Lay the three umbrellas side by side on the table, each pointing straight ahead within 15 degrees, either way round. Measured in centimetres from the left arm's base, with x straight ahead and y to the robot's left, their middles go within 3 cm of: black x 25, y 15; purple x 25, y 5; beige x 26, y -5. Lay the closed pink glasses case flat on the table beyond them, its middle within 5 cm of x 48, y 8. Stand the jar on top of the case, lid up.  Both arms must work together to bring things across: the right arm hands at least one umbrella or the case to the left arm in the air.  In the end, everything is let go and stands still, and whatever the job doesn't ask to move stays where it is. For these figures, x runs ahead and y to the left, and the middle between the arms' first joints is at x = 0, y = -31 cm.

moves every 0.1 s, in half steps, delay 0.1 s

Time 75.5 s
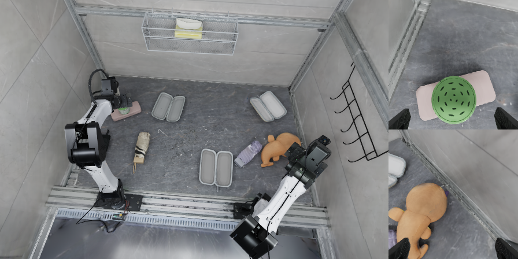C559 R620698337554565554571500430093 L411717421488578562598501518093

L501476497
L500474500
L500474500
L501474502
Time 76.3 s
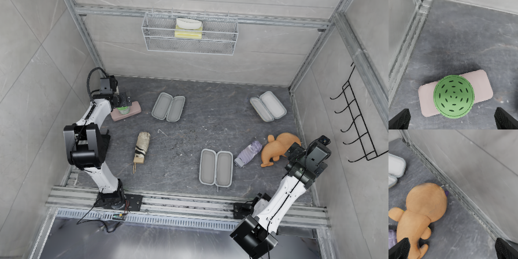C559 R620698337554565554571500430093 L411714420488577563598501517093

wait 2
L508502503
L528502511498504501500
L559502520498510501500
L601504533497518504500
L636516538495524503500
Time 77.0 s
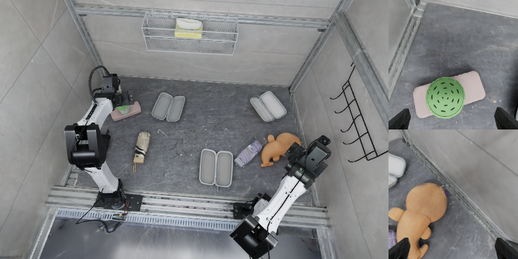C559 R620698337554565554571500430093 L417711422491576564599500513093

L666534535489526505500
L692540525488528508500
L717540508489532510500
L738540487492534511500
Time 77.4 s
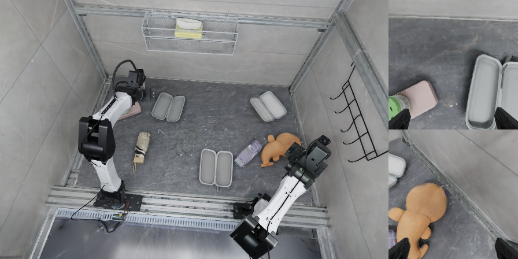C559 R620698337554565554571500430093 L448710428504576565600501493093

L753544462493534512500
L759550434494536514500
L761556405494536516500
L750560374497536517500
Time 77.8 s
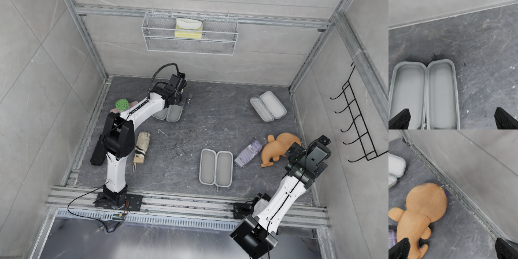C559 R620698337554565554571500430093 L495712421519576562594504466093

L734562351499534516500
L711564331502532517500
L685564322503530516500
L657564319503526516500
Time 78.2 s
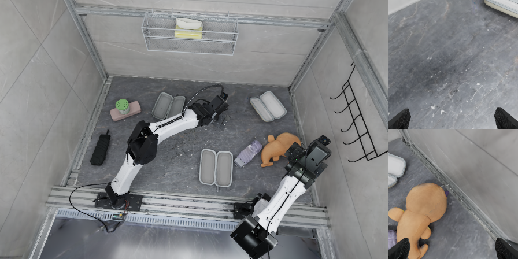C559 R620698337554565554571500430093 L534715398532576557583506445093

L627564327505522515500
L598562344505518515500
L567560368505514515500
L541556402506508513500
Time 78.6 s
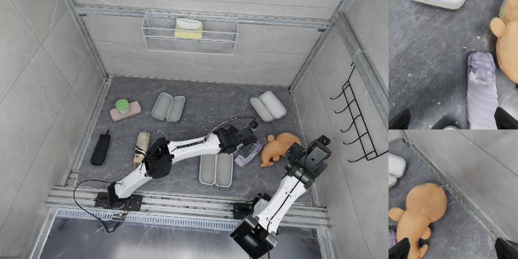C559 R620698337554565554571500430093 L563719361542575550568510428093

L518550445506502513500
L500546487505496511500
L493542512505492511500
L490542516504492509500
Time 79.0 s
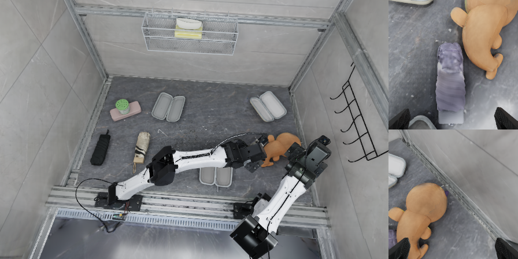C559 R620698337554565554571500430093 L569720349544575548564511424093

L492542515503492510500
L491544513503494510500
L491544513503494510500
L491540513503494510500
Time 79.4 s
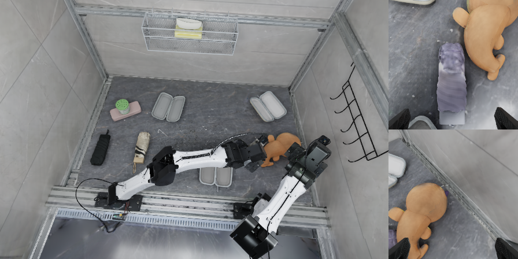C559 R620698337554565554571500430093 L569721349543575549565512425093

L494530510501496506500
L495516507
hold
L499496498
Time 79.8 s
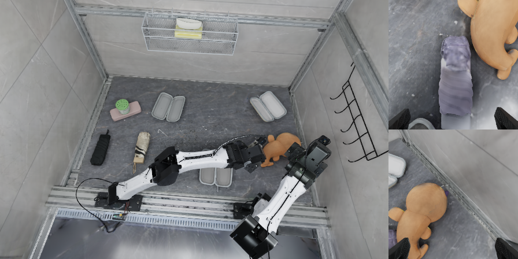C559 R620698337554565554571500430093 L568726351539577551566515426093

L501496497
L501496497
L501496497
L501496497
L501496497
L501496497
L501496497
L501494497
L501494497
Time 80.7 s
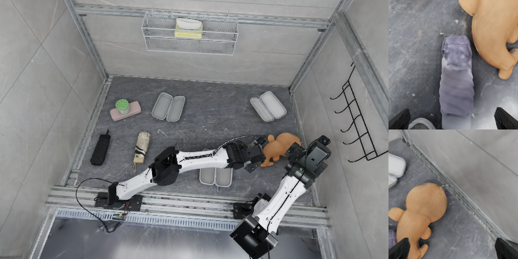C559 R620698337554565554571500430093 L567726351539577551566515426093

L502492499
L502492499
L504488500
L504488498
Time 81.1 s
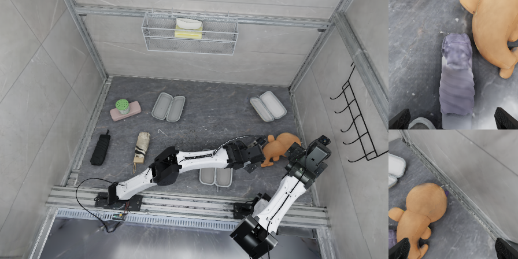C559 R620698337554565554571500430093 L567727351539577551566516426093

L516512510
L526536521501502497500
L533560526
L534590533
L524604531498502505500
L520596524498504505500
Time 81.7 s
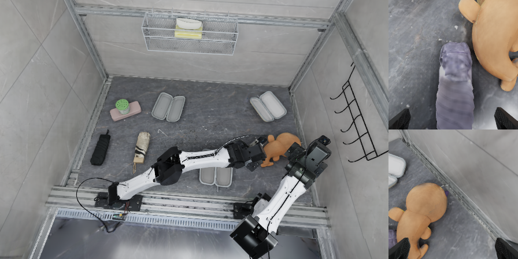C559 R620698337554565554571500430093 L571729354541575552567514427093

L518560514
L517532507
L514520502
L510520502
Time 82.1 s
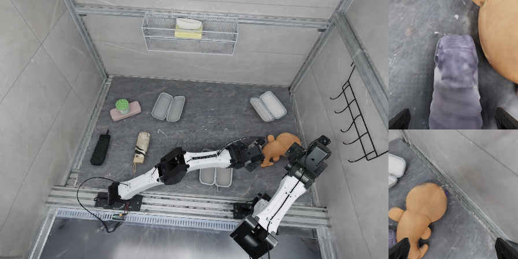C559 R620698337554565554571500430093 L572738357540576551566515427093

L505526502
L505526502
L504526503
L501524502
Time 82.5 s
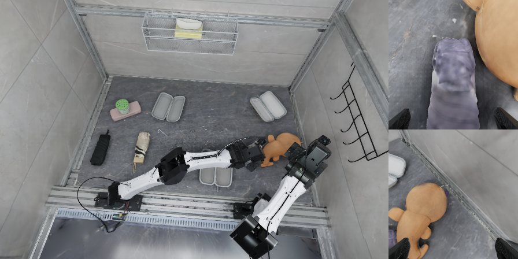C559 R620698337554565554571500430093 L573739357541575551566514426093

L498514501
hold
L500496500500500500460
L500496500500498500460
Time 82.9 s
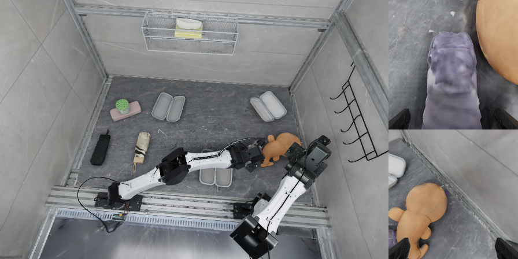C559 R620698337554565554571500430093 L573742357540576550565515425084

L500498500500500500460
L497500499500498500460
L497500499500498500460
L497500499500498500460
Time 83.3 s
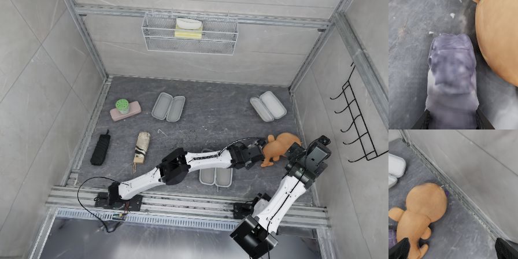C559 R620698337554565554571500430093 L573741357541576550565515425046

L497500499500500500460
L497500499500500500460
L495484503
L493468503
L482444513
L471420523
L463400529
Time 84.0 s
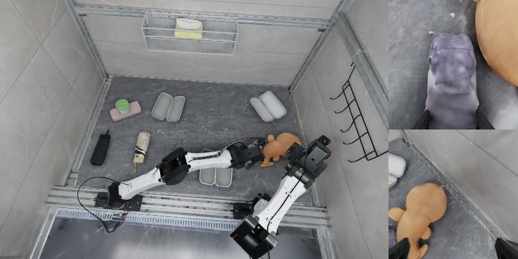C559 R620698337554565554571500430093 L573741357540577550565515425046

L459382535
L476390525504500494490
L492406511505502491490
L502426499505502491490
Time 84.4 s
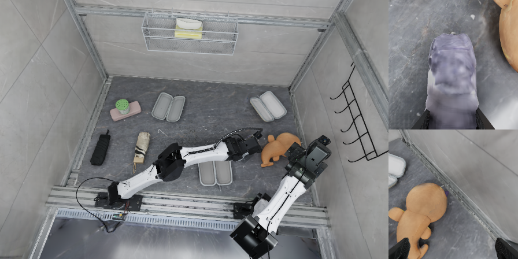C559 R620698337554565554571500430093 L567735363536579550566516427046

L505436497505504491490
L510434497506502488490
L513432498505502487490
L511434499505502487490
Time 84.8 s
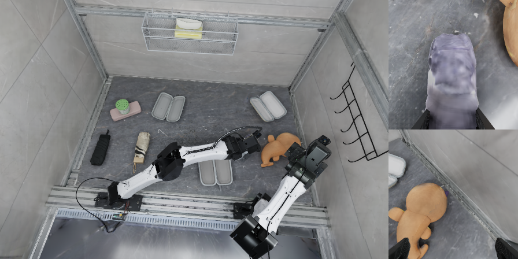C559 R620698337554565554571500430093 L566734363535580549565517426046

L511442499505502487490
L511458499504502489490
L508486498
L506512499
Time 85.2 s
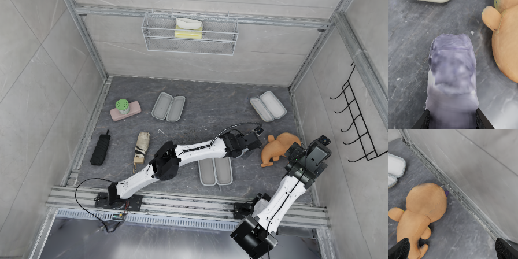C559 R620698337554565554571500430093 L567724363540576551566515426046

L502522499
L500522500
L500522500
L498522501
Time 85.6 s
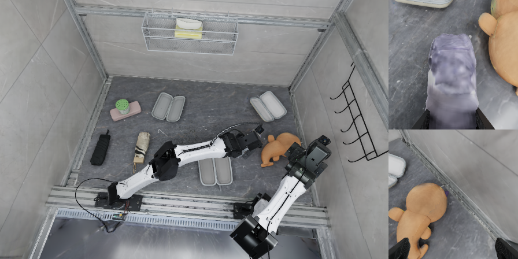C559 R620698337554565554571500430093 L567723363542575551566514426046

L497522499
L497522499
L498518501
L500514500
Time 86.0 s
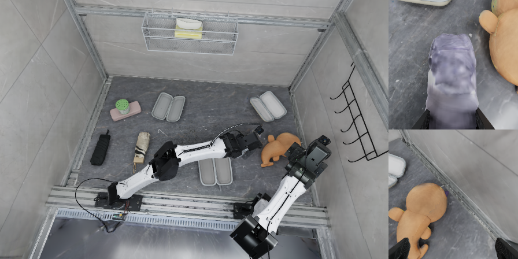C559 R620698337554565554571500430093 L567724363541576551566514426046

L500512500
L500512500
L500510500
L500506500
hold
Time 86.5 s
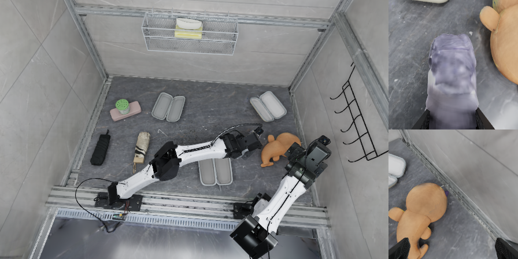C559 R620698337554565554571500430093 L567725363540576551566515426046

hold
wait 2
L478474500500496500490
L453450500500490500490
L425444501500488500490
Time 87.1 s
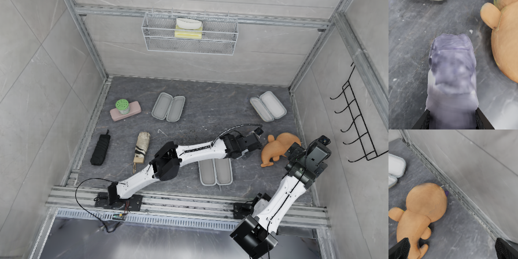C559 R620698337554565554571500430093 L566728362539577550565515426045

L410420506502484495490
L408402511506482488490
L416406519509480482490
L411426523510478484490
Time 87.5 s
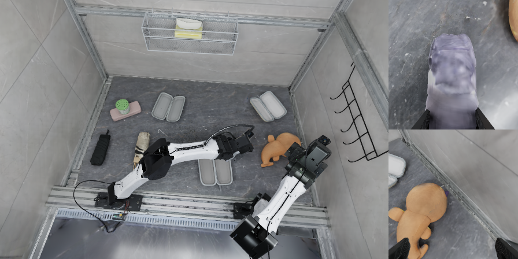C559 R620698337554565554571500430093 L553726359533581549567517428045

L405448524509478487490
L434456521508482489490
L436454520507482488490
L432452520509482487490
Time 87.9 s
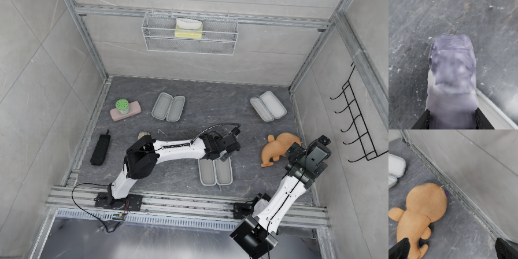C559 R620698337554565554571500430093 L540724360530580552572516433045

L409454518508480489490
L425460519505484493484
L423474515505484496500
L416490510502484499500
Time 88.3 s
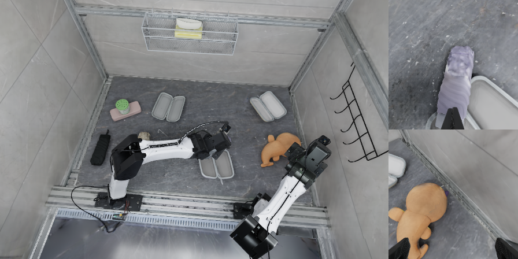C559 R620698337554565554571500430093 L531719361532577556576514437000

L500500500500500500500
L500500500500500500500
L512498501
L484514494498500505500
